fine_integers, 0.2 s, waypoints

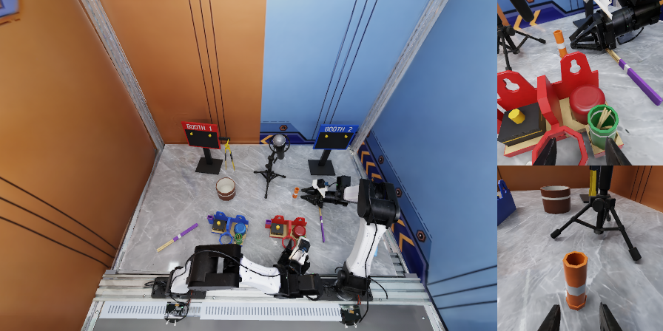R 395 -216 36, 27 94 -22, 96 -27 0, 34. L 141 -137 69, 89 -29 -35, -35 -92 -14, 42. Camera -122 41 892, 63 1 -78, 1 -100 -1
39484,-21647,3579,-15926,-12056,-12795,3414,14114,-13734,6898,24424,-5762,17350,4206

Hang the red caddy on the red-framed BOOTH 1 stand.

39178,-21518,4426,-15522,-11972,-12925,3444,15101,-12722,9398,25229,-3623,16788,4208
